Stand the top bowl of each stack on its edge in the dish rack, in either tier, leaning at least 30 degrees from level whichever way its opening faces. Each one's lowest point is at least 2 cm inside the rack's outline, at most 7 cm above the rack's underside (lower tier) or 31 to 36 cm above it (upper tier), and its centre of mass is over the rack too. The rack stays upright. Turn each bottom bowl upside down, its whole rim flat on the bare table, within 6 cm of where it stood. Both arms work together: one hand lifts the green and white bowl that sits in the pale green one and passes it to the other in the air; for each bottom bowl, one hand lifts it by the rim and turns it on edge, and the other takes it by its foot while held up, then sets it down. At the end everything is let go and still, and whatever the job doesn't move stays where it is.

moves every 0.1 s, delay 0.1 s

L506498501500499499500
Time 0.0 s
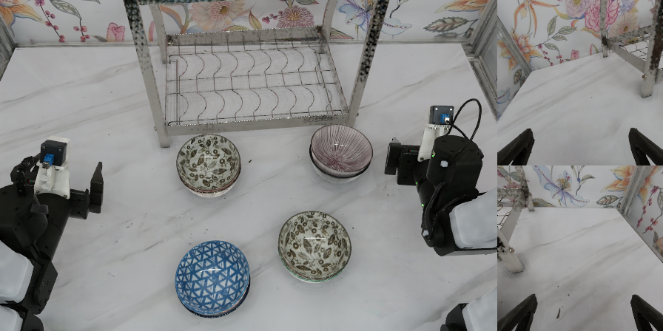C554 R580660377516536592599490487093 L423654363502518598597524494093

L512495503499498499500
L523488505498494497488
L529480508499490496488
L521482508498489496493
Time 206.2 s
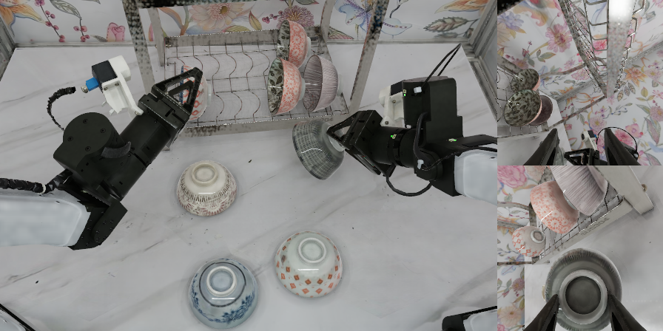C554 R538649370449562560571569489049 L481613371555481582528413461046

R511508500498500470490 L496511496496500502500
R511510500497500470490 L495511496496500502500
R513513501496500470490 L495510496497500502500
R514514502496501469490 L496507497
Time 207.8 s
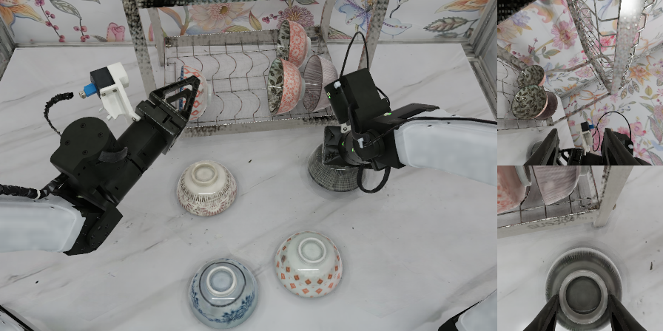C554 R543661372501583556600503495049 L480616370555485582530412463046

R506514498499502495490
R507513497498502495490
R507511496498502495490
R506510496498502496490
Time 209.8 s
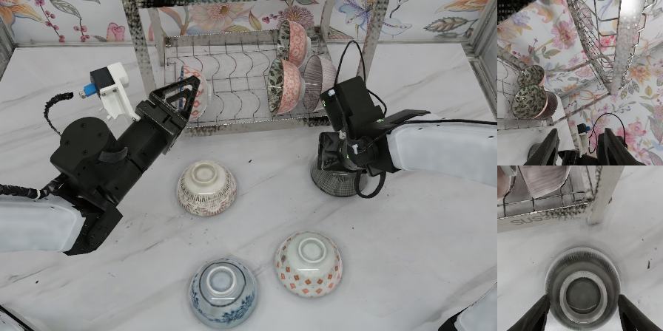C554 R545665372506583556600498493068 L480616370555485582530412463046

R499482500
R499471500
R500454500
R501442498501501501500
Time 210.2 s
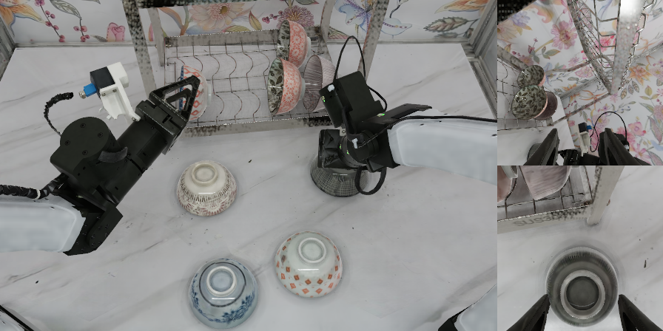C554 R545661372507583555600497493068 L480616370555484582530412463046

R505435493500502501500
R509434488498503500500
R513440484497503499500
R515446481496503499500
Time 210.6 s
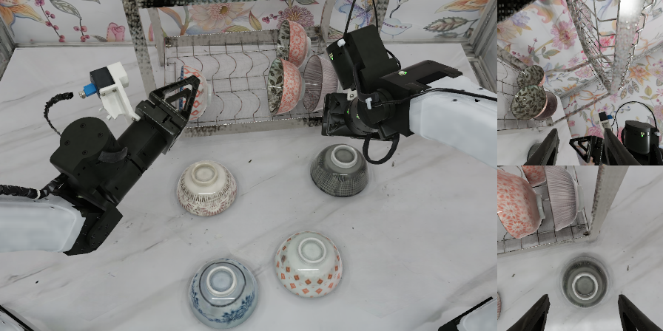C554 R544641373505581558600500491068 L480616370555484582530412463046

R514460481495502498500
R513471483495502498500
R510485487496502499500
R508492490497501499500
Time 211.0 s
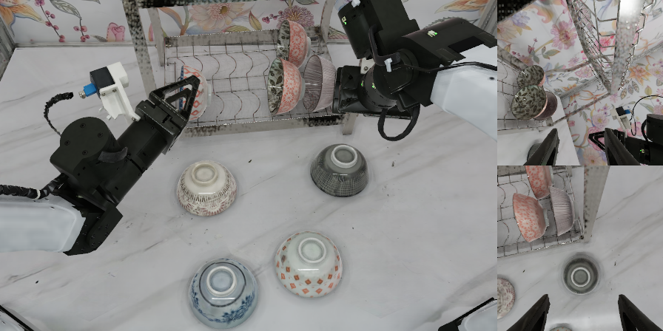C554 R546628371507582557599499490068 L480616370555484582530412463046

R506494493
R505493495
R504492497
R503491498
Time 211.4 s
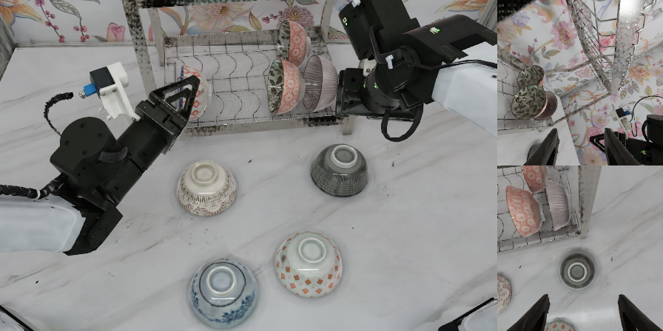C554 R547628369509584554599497489068 L480616370555484582530412463046

R502491498
R501493499
R501496499
hold
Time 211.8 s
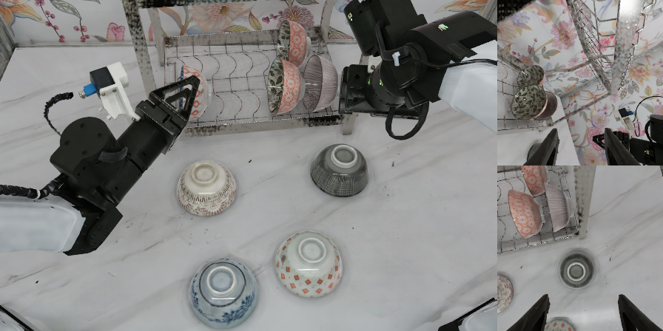C554 R548626369508583555599498489068 L480616370555484582530412463046

hold
hold
R498501501
hold
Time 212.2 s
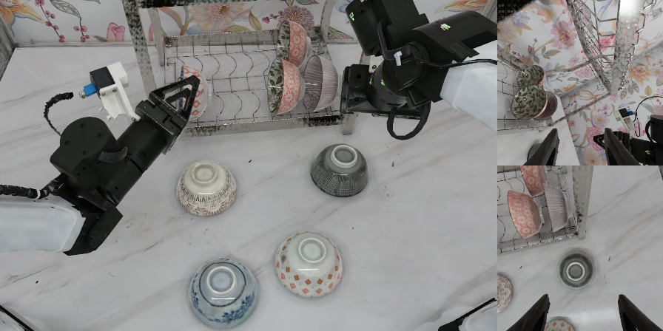C554 R548626368509583555599498488068 L480616370555484582530412463046

R498501501
R499501500
R499502500
R499502500
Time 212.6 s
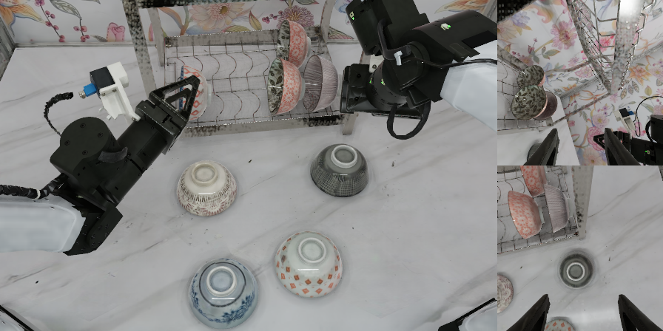C554 R548626369508583555599498488068 L480616370555484582530412463046

R499502500
R499502500
R499502500
R499502500
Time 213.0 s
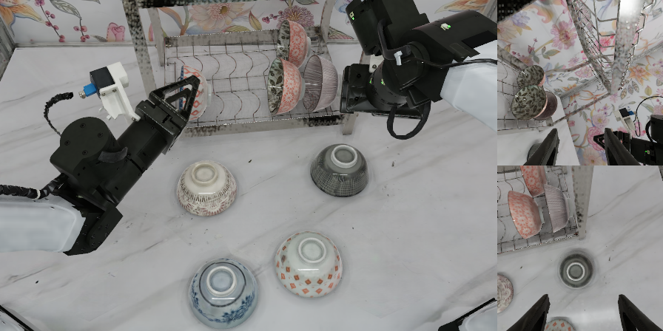C554 R548626369508583555599498488068 L480616370555484582530412463046

hold
hold
hold
hold
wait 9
done
